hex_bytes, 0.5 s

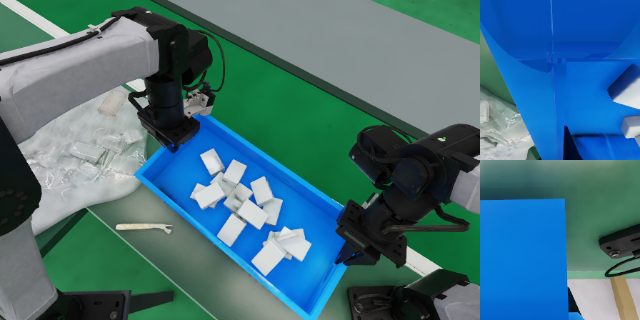R 180 477 35, -34 84 -42, 78 0 -62, 4. L -138 486 256, -12 98 -15, 78 -1 -62, 4. Camera 557, 1 91 42, 100 -1 0

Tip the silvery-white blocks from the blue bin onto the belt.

9CB76B62478F89B745FFF9587867237EE89B751FFF
